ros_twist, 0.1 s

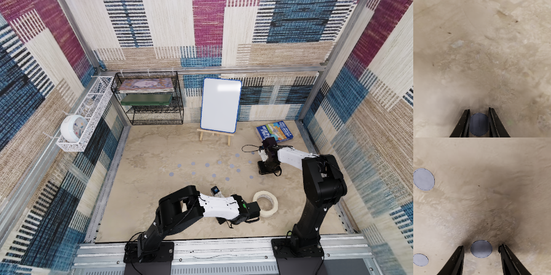R 358 -250 14, 17 3 -98, 15 -99 0, 39. L 171 0 14, 45 24 -86, 50 -87 2, 23. Camera -120 55 908, 63 0 -78, -3 -100 -2

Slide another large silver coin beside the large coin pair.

right_twist: {linear: {x: 0.000, y: 0.000, z: 0.000}, angular: {x: 0.00, y: 0.00, z: 0.00}}
right_gripper: {position: 0.039}
left_twist: {linear: {x: 0.003, y: -0.004, z: 0.001}, angular: {x: 0.00, y: 0.00, z: 0.00}}
left_gripper: {position: 0.023}
